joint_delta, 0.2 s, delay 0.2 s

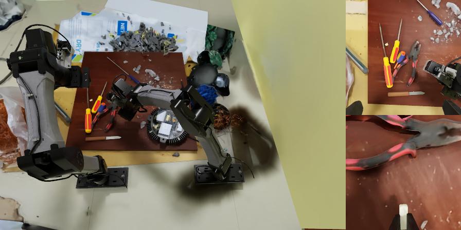R joints 54 121 92 -36 -4 -9, 283 160 62, 18 37 -91, 89 -45 -1, 8. L joints 12 76 99 -84 7 10, 275 292 321, 48 0 -88, 1 -100 1, 92. Camera -190 -28 888, 49 -3 -87, -4 -100 2

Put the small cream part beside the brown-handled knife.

R577521505532542586496
